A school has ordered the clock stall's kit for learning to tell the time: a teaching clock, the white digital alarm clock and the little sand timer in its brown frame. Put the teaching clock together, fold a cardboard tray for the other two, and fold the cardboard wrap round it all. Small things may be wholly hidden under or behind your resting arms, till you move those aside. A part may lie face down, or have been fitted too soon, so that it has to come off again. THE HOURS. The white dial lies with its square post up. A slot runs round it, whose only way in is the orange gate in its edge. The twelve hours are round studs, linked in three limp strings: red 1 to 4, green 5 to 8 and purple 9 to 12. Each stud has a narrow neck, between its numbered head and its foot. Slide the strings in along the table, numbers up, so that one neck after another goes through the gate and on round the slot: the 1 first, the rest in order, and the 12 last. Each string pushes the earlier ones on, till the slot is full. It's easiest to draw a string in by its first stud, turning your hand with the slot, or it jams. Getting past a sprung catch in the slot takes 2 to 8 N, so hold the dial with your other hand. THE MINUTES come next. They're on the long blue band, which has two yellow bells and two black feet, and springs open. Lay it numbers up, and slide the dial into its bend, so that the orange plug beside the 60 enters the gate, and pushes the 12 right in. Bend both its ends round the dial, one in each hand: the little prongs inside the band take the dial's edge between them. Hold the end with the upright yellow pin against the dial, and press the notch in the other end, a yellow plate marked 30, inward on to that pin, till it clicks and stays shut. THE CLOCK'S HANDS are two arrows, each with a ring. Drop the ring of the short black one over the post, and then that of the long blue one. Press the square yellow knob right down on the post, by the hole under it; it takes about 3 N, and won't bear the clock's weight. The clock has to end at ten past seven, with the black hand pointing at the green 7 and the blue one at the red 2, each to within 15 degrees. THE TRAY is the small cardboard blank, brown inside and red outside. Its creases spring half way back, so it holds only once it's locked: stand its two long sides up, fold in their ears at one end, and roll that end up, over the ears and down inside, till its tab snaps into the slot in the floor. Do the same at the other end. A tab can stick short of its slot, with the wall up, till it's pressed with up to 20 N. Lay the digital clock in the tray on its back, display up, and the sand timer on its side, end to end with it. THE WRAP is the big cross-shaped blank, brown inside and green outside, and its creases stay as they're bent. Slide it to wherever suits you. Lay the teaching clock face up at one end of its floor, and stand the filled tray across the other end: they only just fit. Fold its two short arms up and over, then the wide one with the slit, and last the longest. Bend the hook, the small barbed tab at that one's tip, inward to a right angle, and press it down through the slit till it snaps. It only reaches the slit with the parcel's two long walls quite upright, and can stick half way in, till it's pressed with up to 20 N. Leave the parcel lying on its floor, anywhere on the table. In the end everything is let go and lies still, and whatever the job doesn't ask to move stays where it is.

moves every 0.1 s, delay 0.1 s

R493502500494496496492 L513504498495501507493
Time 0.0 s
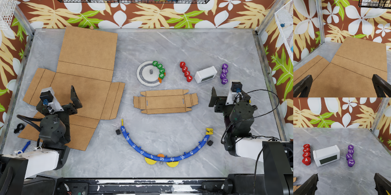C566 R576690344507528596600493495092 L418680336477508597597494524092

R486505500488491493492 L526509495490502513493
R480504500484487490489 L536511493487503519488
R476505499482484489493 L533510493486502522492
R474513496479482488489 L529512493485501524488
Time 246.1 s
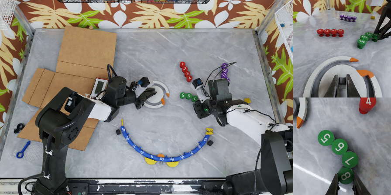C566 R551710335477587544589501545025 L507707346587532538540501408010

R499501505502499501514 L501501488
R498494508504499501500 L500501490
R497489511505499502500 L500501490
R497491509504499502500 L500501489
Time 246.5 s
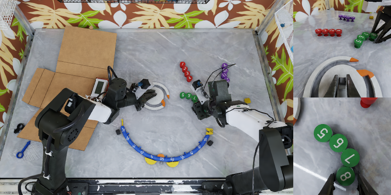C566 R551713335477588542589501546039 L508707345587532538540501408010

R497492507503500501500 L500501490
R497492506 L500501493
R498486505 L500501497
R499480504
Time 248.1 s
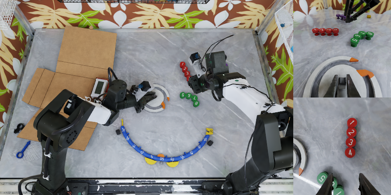C566 R546697361477584549591500542043 L508707343587533537538501408010

R492510533496506498500
R495512519495505498500
R497512515495505498500
R498513512495505498500
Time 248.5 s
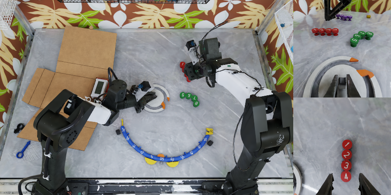C566 R543697371479584550592500539043 L508707343587533536538501408010

R497512514495505498500
R497513511495504498500
R498513507495503498500
R498513504495503498500
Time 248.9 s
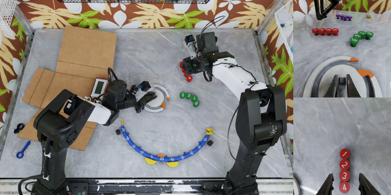C566 R542697378480584551593500537043 L508707343587533536538501408010

R499513503495503498500
R498513503496503498500
R498513503496503498500
R498513503496503497500
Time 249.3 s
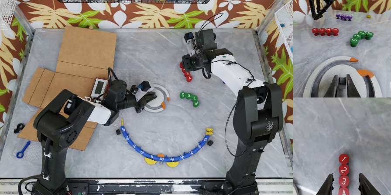C566 R542697380480584551593501536043 L508707343587533536538501408011

R499513501495502497500
R500513498495502498500
R501513495495502498500
R501514495496502498500
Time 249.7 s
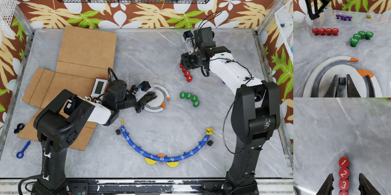C566 R541697382481584551594500535043 L508707343587533536538501408011

R501513495496502498500
R501513495496502498500
R501512495496502498500
R500510496497501499500
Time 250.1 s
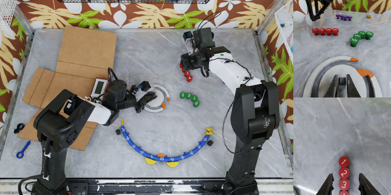C566 R541699381482585549594500534043 L508707343587533536538501408011

R500505498
hold
hold
hold
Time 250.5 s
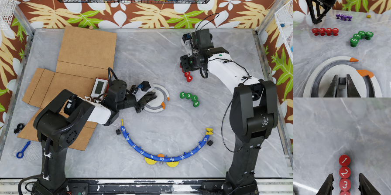C566 R541700381483586548594500534043 L508707343587533536538501408011

R498513506
R495527512
R494528514
R494520514
R495503514505499501500
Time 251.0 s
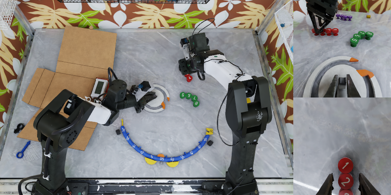C566 R540712381484589543594501534043 L508707343587533536538501408011

R495492516507500501500
R496490514506500501500
R497492511505500501500
R498495508504500501492
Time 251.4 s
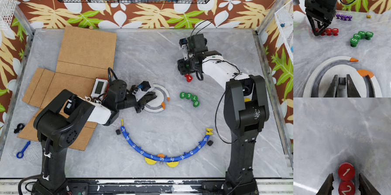C566 R540710383483587546594500534042 L508707343587533536538501408011

R498496507503500501492
R499497506503500501495
R499497505
R499497504
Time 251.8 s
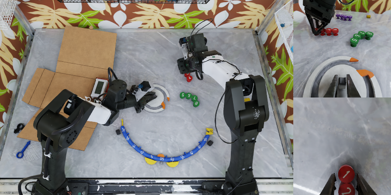C566 R539710384483586548594500534036 L508707343587533536538501408011

R500498502
R500499501500500500464
R500499500500500500464
R500499500500500500476
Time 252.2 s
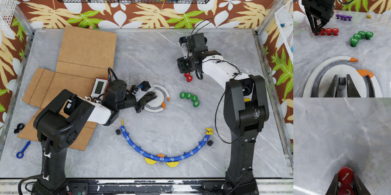C566 R539710385483585549594500534024 L508707343587533536538501408011

R500500500500500500476
R500500500500500500476
R500495499
R501489499
R501481499
R500473499
R497468486
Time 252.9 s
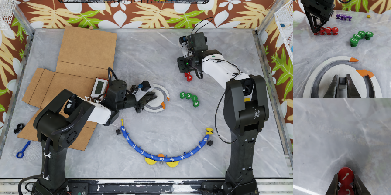C566 R539707385483586548594500534024 L508707343587533536538501408011

R494465472501500500490
R492463462502501501490
R490461458503501501490
R490462460504502501490
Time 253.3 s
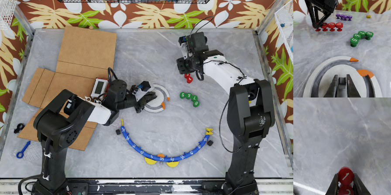C566 R536700376482586548594500534024 L508707343587533536538501408011

R492467462504502501490
R493469461504503501490
R494471460504503501490
R494471461504503502490
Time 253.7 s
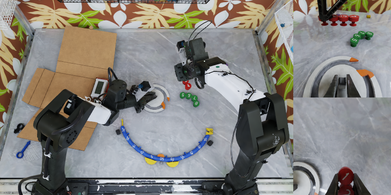C566 R533693364482585550594500533024 L508707343587533536538501408011

R493478460505503502490
R493487457504503501490
R493494457504504501490
R493502460504504501490
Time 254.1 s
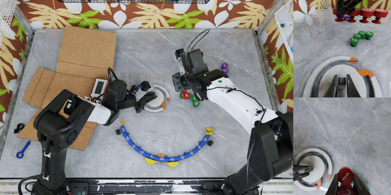C566 R528690348482584552594500533024 L508707343587533536538501408011

R494507464505504502490
R495511466506504502490
R494513467506505503490
R493511470507505503490
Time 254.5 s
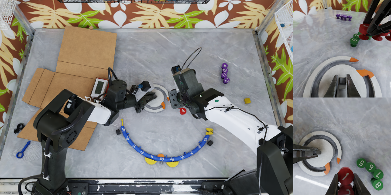C566 R526696336483584552595500532024 L508707343587533536538501408011

R494509474507505503490
R497503484507505503490
R498501487507505503490
R499500489507504503490
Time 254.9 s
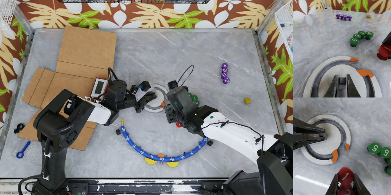C566 R523701328483582554595500530024 L508707343587533536538501408011

R499501487506503503490
R500501489505503502490
R500499491505503502490
R501498493505503502490
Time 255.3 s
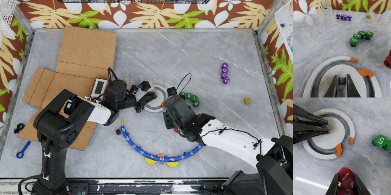C566 R522704324483581556595500530024 L508707343587533536538501408011

R502498493504503502490
R503498494504503502490
R502499493504502502490
R503499493503502501490
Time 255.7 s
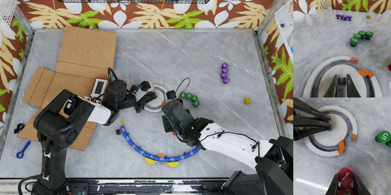C566 R521705321482580557596500529024 L508707343587533536538501408011

R503497495503502501490
R504495498503502501490
R504495499503502501490
R505496499503501501490
